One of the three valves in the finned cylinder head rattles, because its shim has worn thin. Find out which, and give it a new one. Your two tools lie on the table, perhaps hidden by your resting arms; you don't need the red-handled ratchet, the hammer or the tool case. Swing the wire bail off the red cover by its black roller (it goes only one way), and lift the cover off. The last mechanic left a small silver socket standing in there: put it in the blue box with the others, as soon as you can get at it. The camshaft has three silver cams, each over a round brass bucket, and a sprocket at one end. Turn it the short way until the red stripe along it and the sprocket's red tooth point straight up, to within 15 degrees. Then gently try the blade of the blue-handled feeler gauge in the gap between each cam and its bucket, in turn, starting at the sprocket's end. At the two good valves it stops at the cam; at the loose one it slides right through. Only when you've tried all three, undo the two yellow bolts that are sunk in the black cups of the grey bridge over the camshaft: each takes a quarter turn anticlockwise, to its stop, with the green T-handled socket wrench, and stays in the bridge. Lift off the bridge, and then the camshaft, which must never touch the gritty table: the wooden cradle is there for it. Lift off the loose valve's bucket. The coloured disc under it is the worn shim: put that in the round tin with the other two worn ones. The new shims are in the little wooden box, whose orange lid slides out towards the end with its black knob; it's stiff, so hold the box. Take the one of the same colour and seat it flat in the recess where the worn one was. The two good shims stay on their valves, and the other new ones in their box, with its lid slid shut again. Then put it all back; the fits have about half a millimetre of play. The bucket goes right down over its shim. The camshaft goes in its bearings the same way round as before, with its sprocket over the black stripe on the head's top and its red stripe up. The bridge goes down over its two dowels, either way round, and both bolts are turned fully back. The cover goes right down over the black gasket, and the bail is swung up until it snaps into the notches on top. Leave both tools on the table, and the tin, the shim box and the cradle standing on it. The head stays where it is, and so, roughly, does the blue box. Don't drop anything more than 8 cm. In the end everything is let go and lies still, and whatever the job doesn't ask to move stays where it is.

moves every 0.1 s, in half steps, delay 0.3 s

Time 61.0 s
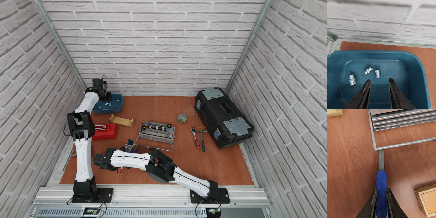C551 R455716330523582552593499462019 L397701436496581559600502503030

R500504503 L498494504
R500504503 L499496501
R500504503 L499496501
R500504503
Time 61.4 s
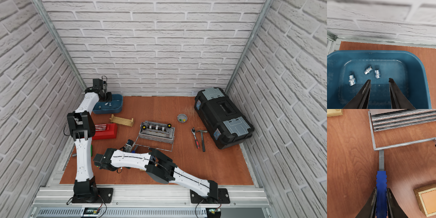C551 R456716330523582552593498462019 L397702436496581559600502503030

hold
R500504503
R512500489
R524496476
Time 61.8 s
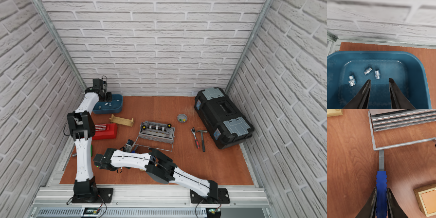C551 R456716330523582552593498462019 L397701436496580560600502503030

R545486460
R548462449502498509490
R526452457503498516490
R494442476503498524490 L500482500501502501500
R471442494503498527490 L503464500504502502500
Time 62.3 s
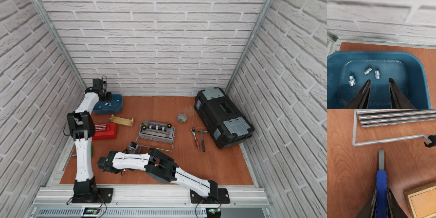C551 R465718326529581551592490463019 L397701436496580560600502503030

R480434505503498527490 L519452491503514500500
R492418510503498527490 L535444482501526501500
R498424510502498523490 L535454482500526503500
R502436514500494518490 L550472471494536503505
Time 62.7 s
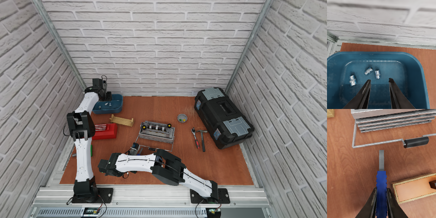C551 R465711323522582553593498464019 L397700436496580560600503503030

R509458519499490511490 L562496461487544501505
R517470522498484507490 L572514449482552500505
R516468523498482507490 L577518442479556500500
R512464522497480508490 L580516436480558499505
